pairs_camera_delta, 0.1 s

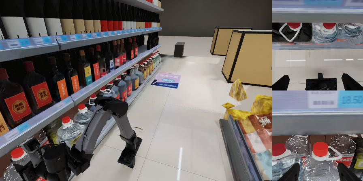R -416 256 530, -93 -16 34, 37 -39 84, 68. L -447 320 240, -47 70 54, 36 -40 84, 92. Camera 718, 0 -90 -43

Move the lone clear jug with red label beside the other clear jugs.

R: position x=+12 y=-1 z=+1 rotation rx=+1.7 ry=+0.5 rz=-1.0 grip=+1
